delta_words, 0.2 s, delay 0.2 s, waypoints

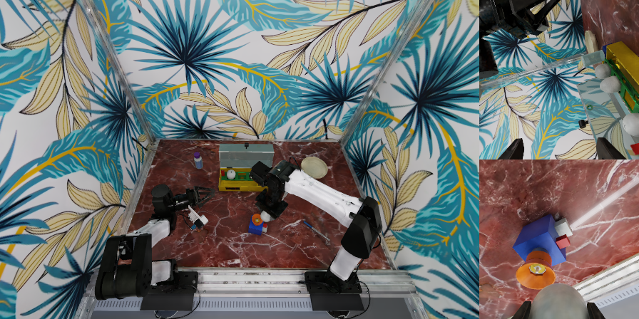R 114 731 312, -8 99 -12, 75 -2 -66, 44. L -101 695 380, 94 4 35, -13 96 25, 58. Camera 889, 1 78 62, 100 -1 0

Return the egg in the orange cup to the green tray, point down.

R left 16 up 7 near 6 tipnear 10 cw 3 tipleft 15 close 3 L right 40 near 20 tipnear 1 cw 6 tipright 1 open 1
